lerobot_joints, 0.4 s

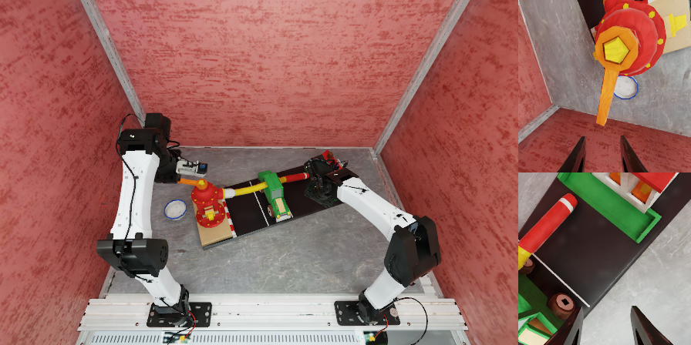R joints 26 97 80 -52 15 54, 369 -175 142, 43 -9 -90, -49 -86 -15, 44. L joints 2 99 121 -91 0 93, 352 316 291, 34 1 -94, -94 3 -34, 31. Camera -119 58 886, 63 -1 -78, -1 -100 1
{"right_j1.pos": 25.6, "right_j2.pos": 96.9, "right_j3.pos": 80.4, "right_j4.pos": -52.3, "right_j5.pos": 14.9, "right_j6.pos": 54.2, "right_grip.pos": 47, "left_j1.pos": 2.2, "left_j2.pos": 98.9, "left_j3.pos": 120.9, "left_j4.pos": -91.4, "left_j5.pos": -0.3, "left_j6.pos": 93.2, "left_grip.pos": 34}

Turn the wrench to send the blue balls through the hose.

{"right_j1.pos": 25.7, "right_j2.pos": 95.7, "right_j3.pos": 80.3, "right_j4.pos": -51.9, "right_j5.pos": 14.2, "right_j6.pos": 53.6, "right_grip.pos": 47, "left_j1.pos": 2.2, "left_j2.pos": 98.9, "left_j3.pos": 120.9, "left_j4.pos": -91.4, "left_j5.pos": -0.3, "left_j6.pos": 93.2, "left_grip.pos": 32}
